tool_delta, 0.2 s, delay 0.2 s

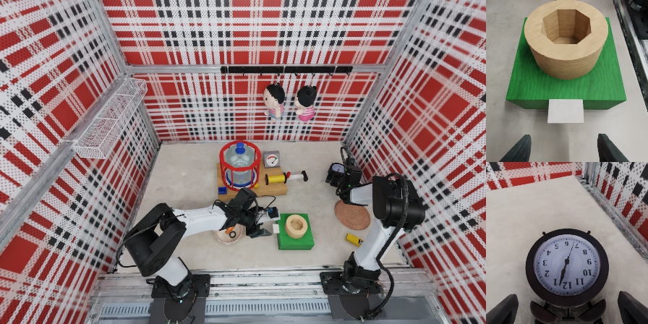R 492 786 606, 26 50 83, 95 0 -31, 89. L 104 759 327, 76 65 0, 0 0 -100, 60. Camera 837, 0 75 66, 100 -1 0

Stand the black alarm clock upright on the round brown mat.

R499500523501500499501 L500500500500500500499
